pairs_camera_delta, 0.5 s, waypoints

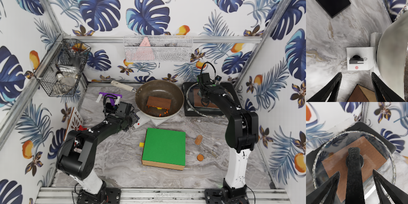R 352 -43 982, 47 2 88, 75 52 -41, 74. L -123 112 958, 19 8 98, 71 -70 -8, 64. Camera 902, 1 -62 -78

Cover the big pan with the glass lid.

R: position x=-2 y=+2 z=+8 rotation rx=-0.5 ry=-1.2 rz=-0.5 grip=+1 | L: position x=+0 y=+0 z=+0 rotation rx=+0.0 ry=-0.1 rz=+0.0 grip=+1
